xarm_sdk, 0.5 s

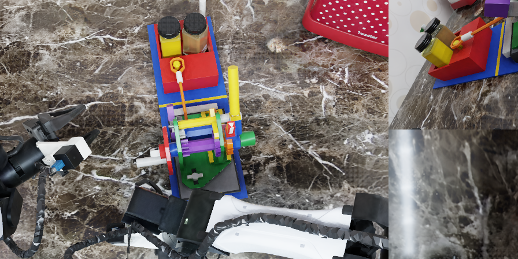R 105 52 22, 1 26 -96, 100 2 2, 21. L 299 198 113, 65 -73 -20, -62 -36 -70, 50. Camera 1 -2 853, 36 1 -93, 0 -100 -1
right.set_servo_cartesian([105.1, 52.4, 21.8, 179.0, -15.2, 91.4])
right.set_gripper_position(188)
left.set_servo_cartesian([298.9, 198.2, 112.9, -105.7, -43.6, -127.4])
left.set_gripper_position(446)

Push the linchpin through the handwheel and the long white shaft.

right.set_servo_cartesian([106.8, 55.7, 18.6, 178.2, -16.0, 91.1])
right.set_gripper_position(184)
left.set_servo_cartesian([298.9, 198.2, 112.8, -105.5, -43.7, -127.5])
left.set_gripper_position(458)
